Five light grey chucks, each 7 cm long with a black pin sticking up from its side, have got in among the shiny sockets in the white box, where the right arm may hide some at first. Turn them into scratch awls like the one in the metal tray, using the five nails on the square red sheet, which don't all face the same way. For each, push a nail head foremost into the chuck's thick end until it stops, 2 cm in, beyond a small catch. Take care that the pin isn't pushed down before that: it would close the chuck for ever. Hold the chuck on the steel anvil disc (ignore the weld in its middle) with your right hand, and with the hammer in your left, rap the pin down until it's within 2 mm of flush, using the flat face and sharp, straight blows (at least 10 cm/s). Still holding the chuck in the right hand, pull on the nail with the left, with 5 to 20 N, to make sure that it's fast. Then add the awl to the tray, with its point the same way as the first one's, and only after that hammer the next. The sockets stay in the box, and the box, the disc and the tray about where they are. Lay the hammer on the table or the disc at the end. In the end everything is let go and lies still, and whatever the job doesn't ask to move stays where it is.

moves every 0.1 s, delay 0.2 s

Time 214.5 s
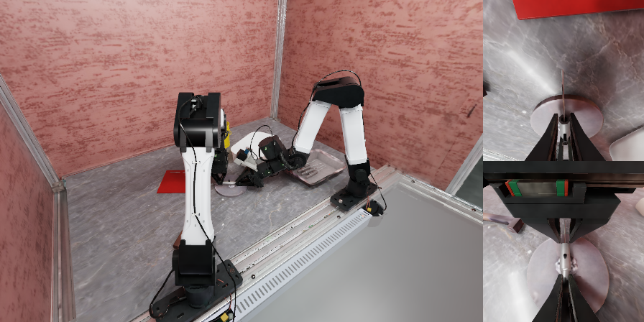C533 R498636419413550500500500600011 L478633415502600506501494600019

L482470500507512501509
L481470498512521501500
L485480488516536502500
L488492482518547503500
L490503476518555504505
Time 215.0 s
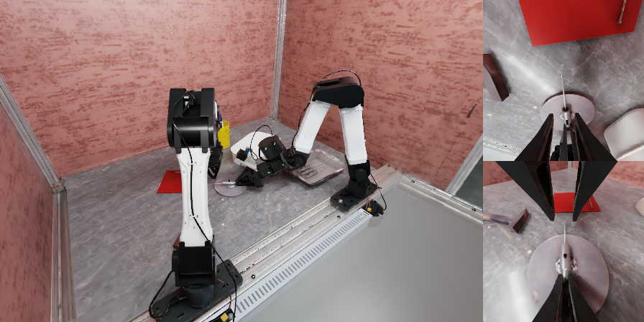C533 R498636419413550500500500600011 L471622414504599514515486598032

L490504478519559505505
L489504480521561508506
L489502482522562511500
L490501482523562515500
L491501483523562517500
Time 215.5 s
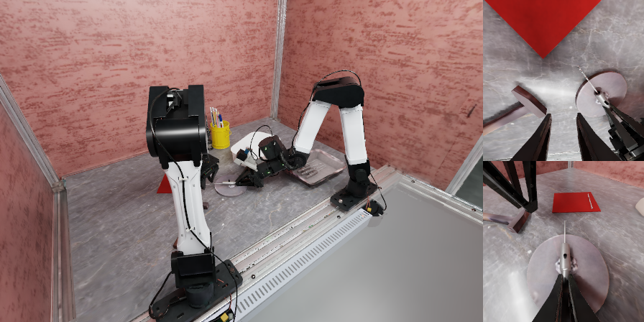C533 R498636419413550500500500600011 L466624400513596524571474566040

L491502481523561518500
L491503480523560518500
L490507477520551516500
L489510476517543514500
L490511482511530510500
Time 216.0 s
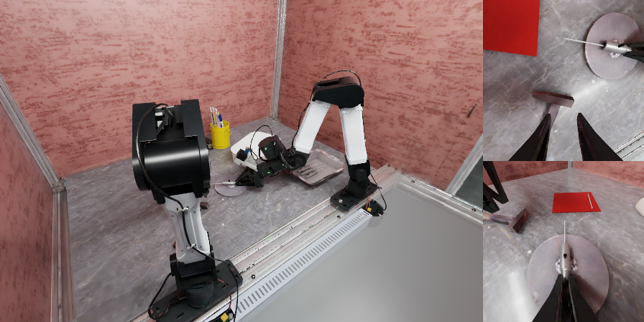C533 R498636419413550500500500600011 L463624388517592534598481501040

L492511487508520507500
L496506498506512504500
L499504502505508502500
L501501507505505501500
L501501507505504501500
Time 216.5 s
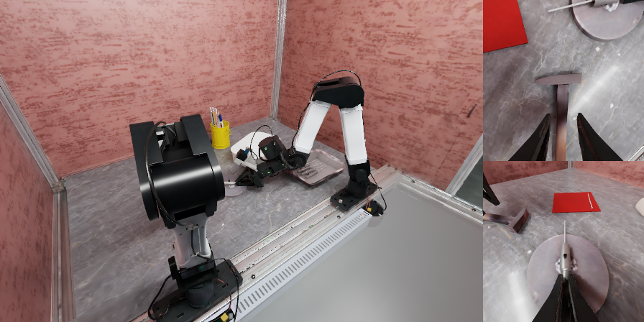C533 R498636419413550500500500600011 L461627381518592535597489478040

L501501507505503500500
L501501506504502500500
L501501505504502500500
L500501503
hold
